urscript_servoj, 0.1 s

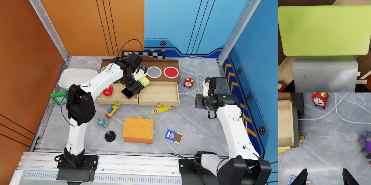R joints -3 66 57 -52 0 2, 281 -317 175, 48 -2 -88, -8 -100 -1, 57. L joints -34 122 113 -67 2 12, 386 40 132, 17 -16 -97, -72 -69 -1, 75. Camera -134 -26 905, 54 4 -84, 4 -100 -2
servoj([-0.0552, 1.1512, 0.9960, -0.9091, 0.0042, 0.0335]) # right
rq_move(101) # right
servoj([-0.5974, 2.1303, 1.9809, -1.1756, 0.0414, 0.2165]) # left
rq_move(52) # left

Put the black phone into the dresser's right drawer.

servoj([-0.6130, 2.1872, 2.1284, -1.2347, 0.1186, 0.4425]) # left
rq_move(164) # left
